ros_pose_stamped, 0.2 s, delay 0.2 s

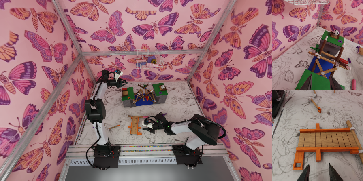R 166 15 47, 12 85 -51, 99 -10 5, 32. L 496 164 259, 30 -91 -29, -90 -37 24, 29. Camera -121 73 886, 64 0 -77, -2 -100 -1
right_pose: {position: {x: 0.1660, y: 0.0153, z: 0.0472}, orientation: {x: -0.636, y: -0.591, z: -0.384, w: 0.314}}
right_gripper: {position: 0.0318}
left_pose: {position: {x: 0.4962, y: 0.1638, z: 0.2589}, orientation: {x: 0.705, y: -0.384, z: 0.434, w: 0.409}}
left_gripper: {position: 0.0285}

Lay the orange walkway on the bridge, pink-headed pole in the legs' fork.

right_pose: {position: {x: 0.1705, y: 0.0304, z: 0.0378}, orientation: {x: -0.633, y: -0.593, z: -0.384, w: 0.316}}
right_gripper: {position: 0.0334}
left_gripper: {position: 0.0297}
